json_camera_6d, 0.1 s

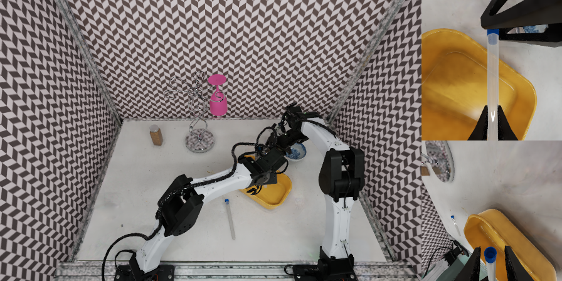R 236 53 942, -59 51 62, 80 43 41, 33. L 214 139 876, 35 16 93, 94 -12 -33, 12. Camera 878, -1 -63 -78
{"right": {"position": [0.236, 0.053, 0.942], "rotation": [0.055, -0.747, 0.662, 0.804, 0.426, 0.414], "gripper": 0.033}, "left": {"position": [0.214, 0.139, 0.876], "rotation": [-0.057, -0.980, 0.188, 0.937, -0.117, -0.330], "gripper": 0.012}}

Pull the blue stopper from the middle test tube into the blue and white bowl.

{"right": {"position": [0.236, 0.053, 0.944], "rotation": [0.054, -0.746, 0.664, 0.806, 0.425, 0.412], "gripper": 0.032}, "left": {"position": [0.214, 0.139, 0.876], "rotation": [-0.057, -0.980, 0.188, 0.937, -0.117, -0.330], "gripper": 0.000}}
